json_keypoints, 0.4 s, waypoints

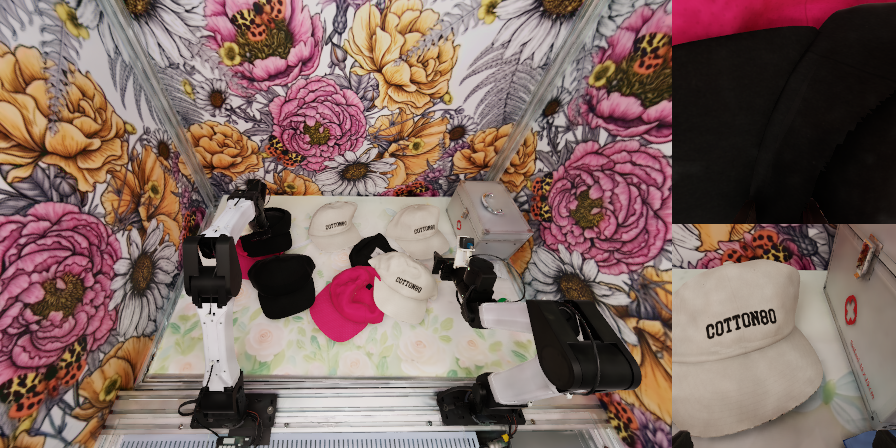R 396 -320 94, 94 -7 -34, -7 -100 3, 93. L 514 318 63, 29 12 -95, 89 32 31, 26. Camera -60 58 795, 64 -1 -76, -1 -100 0
{"right": {"points": [283.2, -311.4, 135.6, 399.4, -263.6, 92.9, 391.9, -376.5, 96.1]}, "left": {"points": [479.4, 303.3, 177.1, 534.4, 325.4, 70.3, 493.6, 310.7, 56.0]}}

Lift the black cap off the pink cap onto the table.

{"right": {"points": [283.3, -311.3, 135.7, 399.5, -263.6, 93.0, 391.9, -376.5, 96.2]}, "left": {"points": [467.2, 300.1, 236.9, 505.8, 319.4, 124.5, 487.7, 312.9, 118.9]}}
